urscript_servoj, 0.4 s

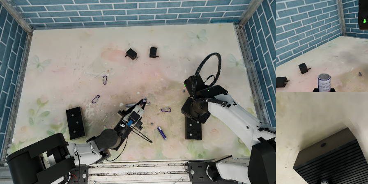R joints 17 87 50 -52 0 53, 226 -233 40, -1 0 -100, -58 -81 0, 7. L joints -62 101 23 81 -24 14, 251 -26 166, 79 -61 5, -59 -78 -21, 12. Camera 52 -13 828, 35 0 -94, -3 -100 -2
servoj([0.3047, 1.5139, 0.8641, -0.9145, 0.0057, 0.9287]) # right
rq_move(236) # right
servoj([-1.0829, 1.7684, 0.4091, 1.4195, -0.4249, 0.2421]) # left
rq_move(222) # left

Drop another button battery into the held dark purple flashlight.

servoj([0.3112, 1.4919, 0.9199, -0.9909, 0.0045, 0.9369]) # right
rq_move(255) # right
rq_move(255) # left
